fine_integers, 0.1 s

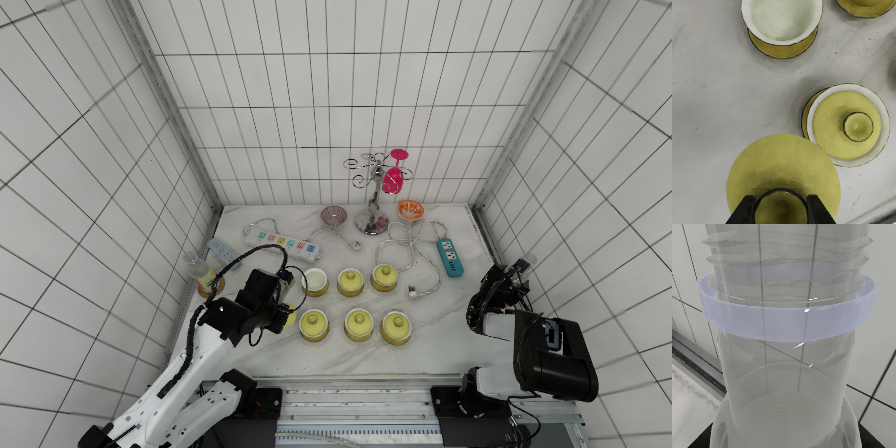R 310 -495 150, 56 -81 -16, -82 -58 4, 62. L 197 208 165, 41 -20 -89, -45 -89 0, 28. Camera -98 47 896, 64 1 -77, -1 -100 -1
31006,-49512,14982,18026,-8896,14966,6177,19707,20775,16550,28787,-6829,6920,2785

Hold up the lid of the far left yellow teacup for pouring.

31533,-50702,15492,16549,-9600,16006,5978,19693,20781,16540,28787,-6828,6917,2104
